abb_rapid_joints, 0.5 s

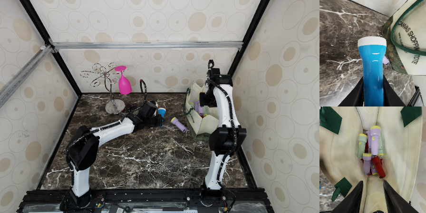R joints -3 116 129 -88 2 2, 421 -334 238, 26 -5 -96, -10 -99 2, 45. L joints -45 114 86 -14 5 -42, 389 -81 132, 47 -56 -68, -22 -83 52, 33. Camera -120 -59 878, 64 -2 -77, -1 -100 1
T_ROB_R: MoveAbsJ [-3.4,115.7,129.0,-87.8,2.0,2.0], vmax, fine, tool0;
T_ROB_R: g_MoveTo 45.0;
T_ROB_L: MoveAbsJ [-44.9,114.0,85.9,-14.5,4.7,-41.5], vmax, fine, tool0;
T_ROB_L: g_MoveTo 33.2;

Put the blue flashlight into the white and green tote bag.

T_ROB_R: MoveAbsJ [-2.9,113.5,131.3,-87.6,0.8,1.0], vmax, fine, tool0;
T_ROB_R: g_MoveTo 43.8;
T_ROB_L: MoveAbsJ [-44.5,110.8,84.6,-11.6,5.1,-42.5], vmax, fine, tool0;
T_ROB_L: g_MoveTo 18.0;
